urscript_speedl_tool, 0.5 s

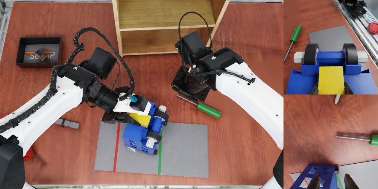R 125 733 308, -17 97 16, 87 22 -44, 35. L -6 709 215, 74 62 -27, -34 0 -94, 30. Camera 855, 0 93 37, 100 0 0

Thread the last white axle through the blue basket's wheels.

speedl(in_tool([0.043, -0.007, 0.090, -0.34, 0.55, 0.18]), a=5) # right
rq_move(162) # right
speedl(in_tool([0.000, 0.000, 0.000, 0.00, 0.00, 0.00]), a=5) # left
rq_move(255) # left
